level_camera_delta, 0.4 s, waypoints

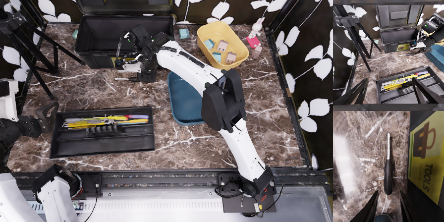R -74 639 414, -27 94 20, 2 -20 98, 43. L -333 458 204, 14 47 87, 99 1 -16, 92. Camera 700, 3 93 38, 100 -3 0

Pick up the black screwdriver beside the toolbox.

R503495503504500500501 L500500500500500500501
